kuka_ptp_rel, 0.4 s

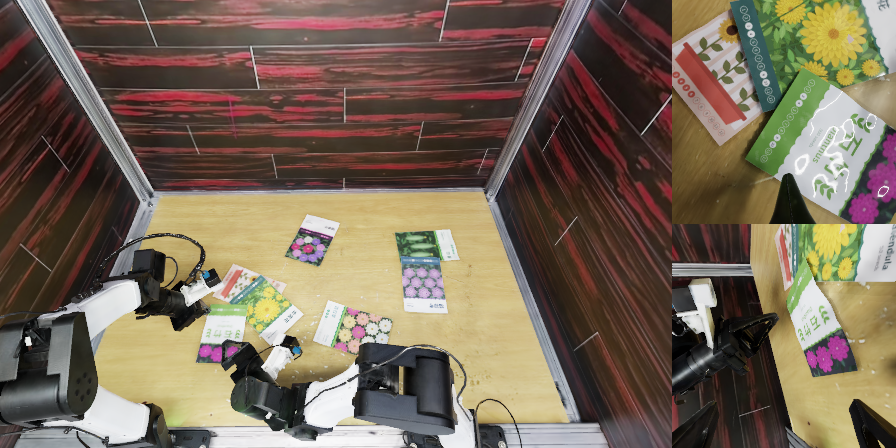R joints 82 114 51 36 37 107, 160 158 93, 69 64 -35, -26 -24 -94, 95. L joints 7 89 46 -34 27 62, 292 265 53, 25 -42 -87, -85 -52 1, 0. Camera -115 -64 883, 63 0 -77, -1 -100 -1

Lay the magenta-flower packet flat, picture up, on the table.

R: PTP_REL {A1 0.08, A2 -0.04, A3 -0.10, A4 0.03, A5 0.17, A6 -0.01}
